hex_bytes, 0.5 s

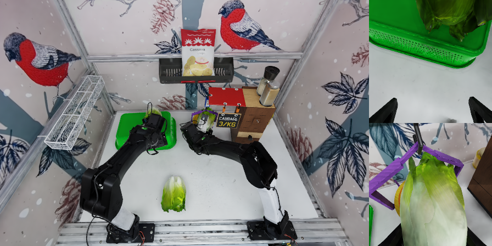R 98 738 607, 31 38 87, 93 6 -36, 67. L -169 720 488, -15 88 45, 94 -1 34, 91. Camera 884, -1 75 66, 100 1 0

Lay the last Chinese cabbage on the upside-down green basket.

8267FD7F1800800800B814C78477057FB80E83000B
